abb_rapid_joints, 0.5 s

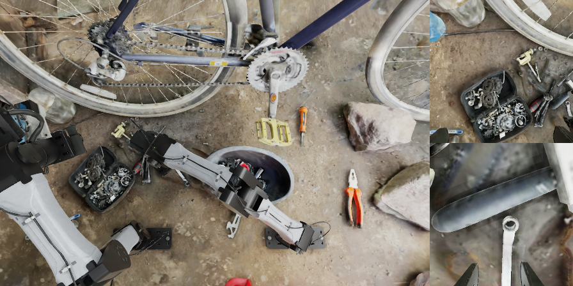R joints 60 143 129 -71 3 22, 257 174 34, 9 6 -99, 61 -79 1, 39. L joints 34 77 98 -83 7 12, 243 405 306, 46 17 -87, 36 -93 0, 92. Camera 50 19 910, 31 -1 -95, -1 -100 1
T_ROB_R: MoveAbsJ [60.4,143.1,129.0,-70.7,2.9,22.3], vmax, fine, tool0;
T_ROB_R: g_MoveTo 39.2;
T_ROB_L: MoveAbsJ [34.4,77.1,98.4,-82.8,6.6,12.1], vmax, fine, tool0;
T_ROB_L: g_MoveTo 92.2;

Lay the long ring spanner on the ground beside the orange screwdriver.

T_ROB_R: MoveAbsJ [59.2,144.8,127.3,-67.3,2.9,21.8], vmax, fine, tool0;
T_ROB_R: g_MoveTo 39.5;
